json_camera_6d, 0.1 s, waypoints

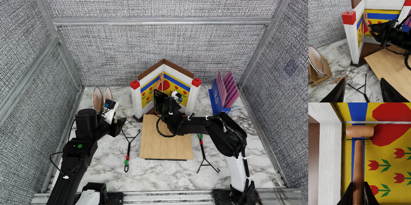R 9 -56 913, -35 -72 60, 1 64 77, 18. L -156 65 743, 43 -33 84, 88 37 -31, 56. Camera 873, 0 -65 -76
{"right": {"position": [0.009, -0.056, 0.913], "rotation": [0.936, -0.275, 0.221, 0.006, 0.639, 0.769], "gripper": 0.018}, "left": {"position": [-0.156, 0.065, 0.743], "rotation": [0.207, -0.867, -0.453, 0.877, 0.370, -0.307], "gripper": 0.056}}

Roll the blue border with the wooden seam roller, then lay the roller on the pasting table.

{"right": {"position": [0.010, -0.062, 0.919], "rotation": [0.917, -0.321, 0.239, 0.023, 0.638, 0.769], "gripper": 0.004}, "left": {"position": [-0.156, 0.065, 0.744], "rotation": [0.208, -0.869, -0.450, 0.874, 0.372, -0.313], "gripper": 0.056}}
